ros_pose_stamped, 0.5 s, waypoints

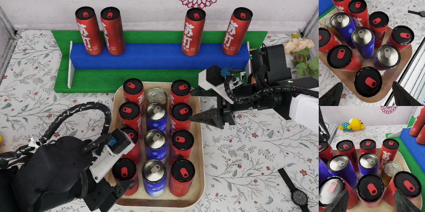R 309 -85 182, 9 90 -43, 99 -11 0, 67. L 154 89 180, 43 -55 -72, -79 -62 0, 77. Camera -5 8 700, 52 -1 -86, 0 -100 1
right_pose: {position: {x: 0.3091, y: -0.0846, z: 0.1823}, orientation: {x: -0.629, y: -0.565, z: -0.396, w: 0.357}}
right_gripper: {position: 0.0666}
left_pose: {position: {x: 0.1545, y: 0.0892, z: 0.1797}, orientation: {x: 0.833, y: -0.406, z: 0.338, w: 0.163}}
left_gripper: {position: 0.0773}

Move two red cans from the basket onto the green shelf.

right_pose: {position: {x: 0.3111, y: -0.0805, z: 0.1793}, orientation: {x: -0.621, y: -0.564, z: -0.404, w: 0.364}}
right_gripper: {position: 0.0657}
left_pose: {position: {x: 0.1577, y: 0.0857, z: 0.1826}, orientation: {x: 0.827, y: -0.402, z: 0.353, w: 0.172}}
left_gripper: {position: 0.0764}
